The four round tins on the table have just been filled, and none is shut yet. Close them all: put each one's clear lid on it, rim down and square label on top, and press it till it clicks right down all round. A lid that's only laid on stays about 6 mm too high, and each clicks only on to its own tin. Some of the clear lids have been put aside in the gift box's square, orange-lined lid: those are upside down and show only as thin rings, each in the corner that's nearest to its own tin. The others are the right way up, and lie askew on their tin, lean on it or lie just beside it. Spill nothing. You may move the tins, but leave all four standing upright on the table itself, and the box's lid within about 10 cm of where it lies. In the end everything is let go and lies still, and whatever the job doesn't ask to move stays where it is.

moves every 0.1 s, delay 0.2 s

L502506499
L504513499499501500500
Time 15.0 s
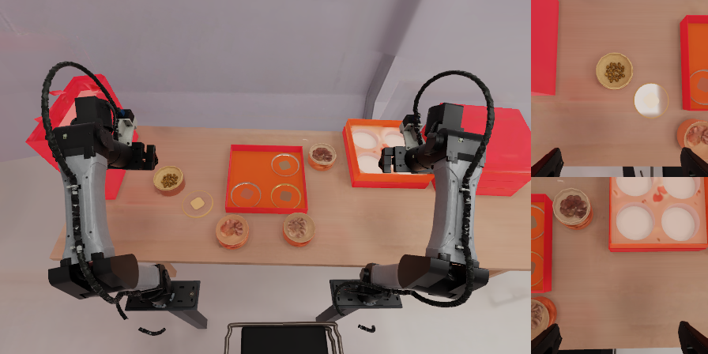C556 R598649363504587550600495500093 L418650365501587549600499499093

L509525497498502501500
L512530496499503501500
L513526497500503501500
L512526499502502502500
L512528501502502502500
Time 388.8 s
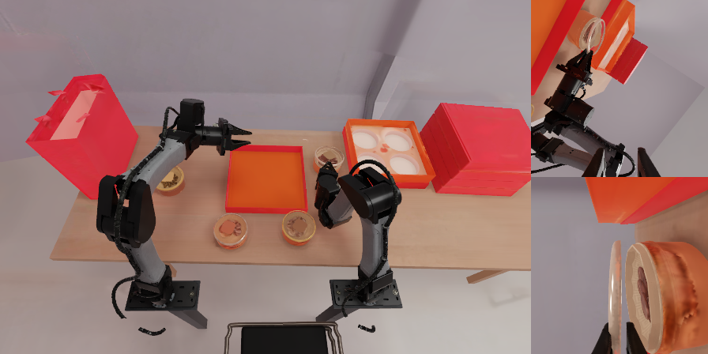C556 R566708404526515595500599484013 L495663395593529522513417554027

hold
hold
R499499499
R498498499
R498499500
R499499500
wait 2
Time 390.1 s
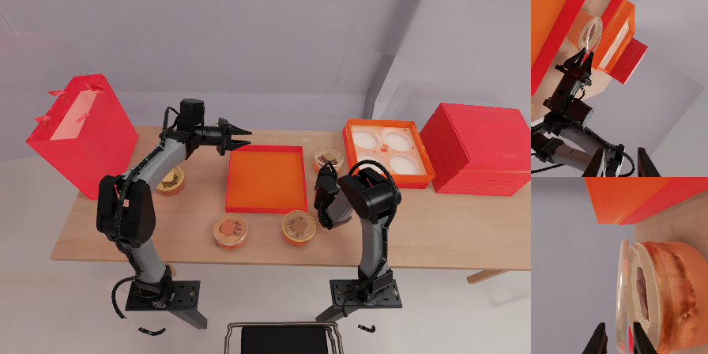C556 R566708404527515595500599484021 L495663395593529522513417554027

hold
hold
R498500499
R498501497
R498501496
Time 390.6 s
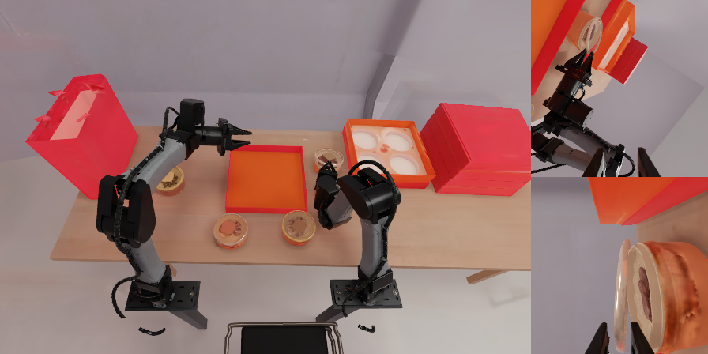C556 R566708404527514595499599485020 L495663395593529522513417554027

R499502494
R500502493
R500501493
R499500493
R499499493
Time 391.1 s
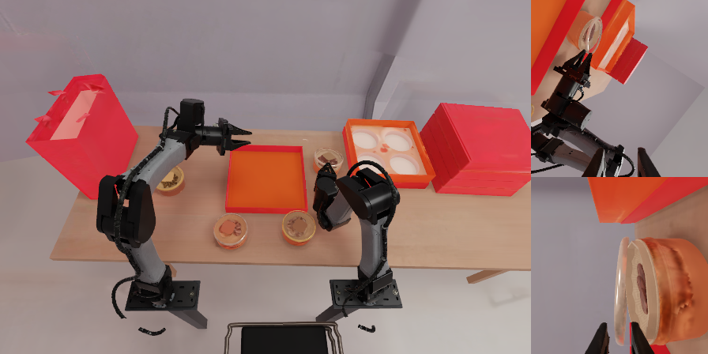C556 R565708402527514595500599485020 L495663395593529522513417554027

R499498492
R499497491
R500496493
R500496496
R501496498
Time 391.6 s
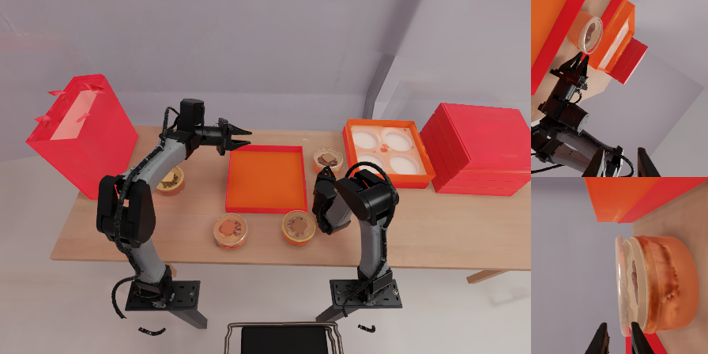C556 R564709399527515595501599484020 L495663395593529522513417554027

R501498499
R501498499
R501498499
R501498499
R501498499
R501498499
R501498499
R501498499
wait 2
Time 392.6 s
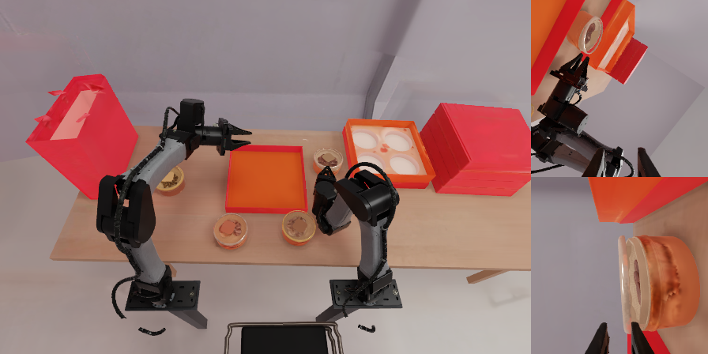C556 R564708399527514595500599485020 L495663395593529522513417554027

hold
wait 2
R500492499495495496500
R499482498491490490500
R499477498487485486494
R499483500484482482494
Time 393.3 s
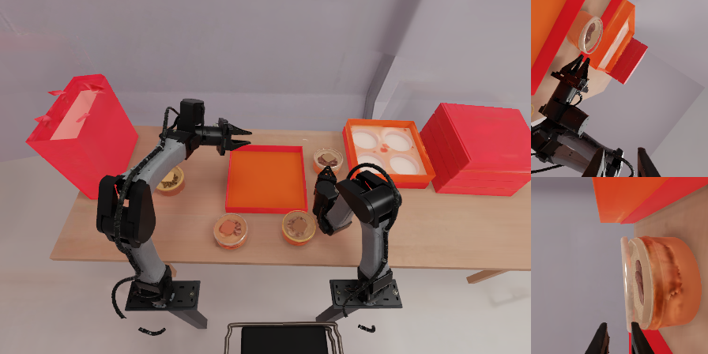C556 R564706398526515595501599484020 L495663395593529522513417554027

R500503501480481479490
R499518501477480477491
R498523502476479477494
R498518503478479478495
R498510505481478479500
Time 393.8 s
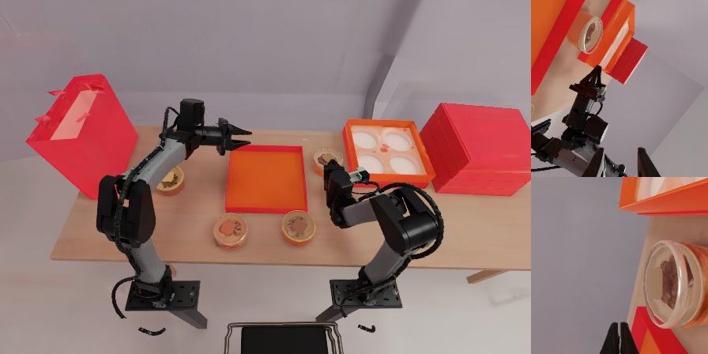C556 R567696398513524596521594474003 L495663395593529522513417554027

R497506506482478480500
R498506505482478480500
R498506504482478480500
R499506503483478480504
R500506502483478481500
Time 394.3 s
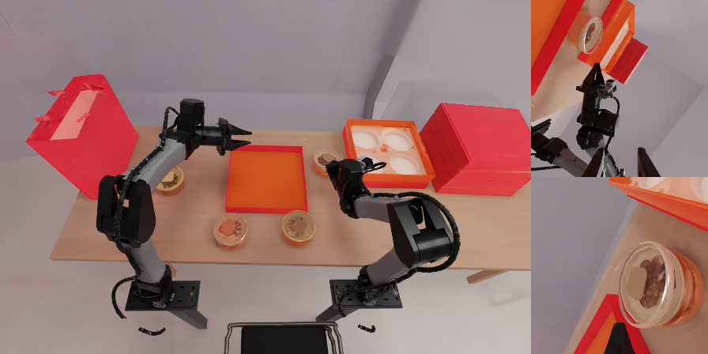C556 R569698399500542591549579463000 L495663395593529522513417554027

R501505502483478481500
R501503502483478481500
R501504501483478481500
R501509500483478481500
R501516499481479481500
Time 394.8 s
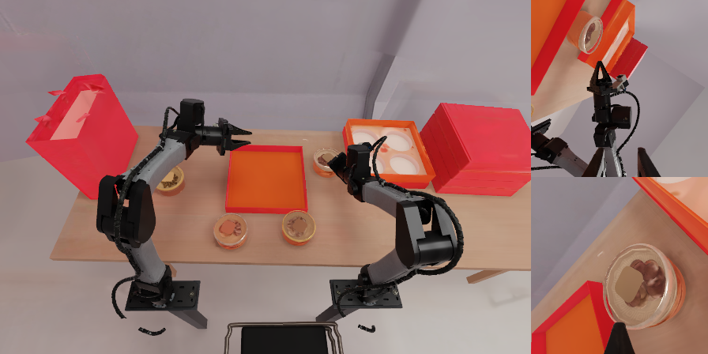C556 R571695401491560580575557466000 L495663395593529522513417554027

R501520498480479482500
R501518499481479482500
R502516499481479482500
R502515499482480482500
R503515498482480482500
